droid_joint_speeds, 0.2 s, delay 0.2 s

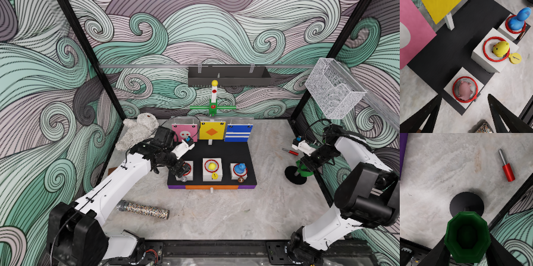R joints -26 103 82 -66 -8 -54, 320 -427 111, 12 9 -99, 49 -87 -2, 51. L joints -22 82 66 -46 15 24, 307 133 166, 34 -41 -85, -76 -65 1, 80. Camera -55 59 792, 65 0 -76, 0 -100 0

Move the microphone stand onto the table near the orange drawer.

[0.17, -0.42, -0.31, -0.10, 0.01, 0.25, 0.91, 0.00, 0.00, 0.00, 0.00, 0.00, 0.00, 0.17]
